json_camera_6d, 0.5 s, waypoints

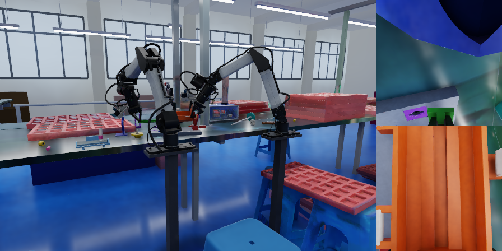R 18 -66 1354, -53 80 29, -15 -42 90, 68. L -273 -33 1312, 24 87 43, -16 -41 90, 5. Camera 288, 0 -98 -18
{"right": {"position": [0.018, -0.066, 1.354], "rotation": [-0.834, -0.434, -0.340, -0.148, -0.419, 0.896], "gripper": 0.068}, "left": {"position": [-0.273, -0.033, 1.312], "rotation": [-0.958, 0.285, -0.042, -0.160, -0.406, 0.900], "gripper": 0.005}}

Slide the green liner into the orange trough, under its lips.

{"right": {"position": [0.018, -0.066, 1.354], "rotation": [-0.835, -0.433, -0.340, -0.148, -0.418, 0.896], "gripper": 0.028}, "left": {"position": [-0.268, -0.043, 1.311], "rotation": [-0.956, 0.291, -0.033, -0.156, -0.412, 0.898], "gripper": 0.000}}
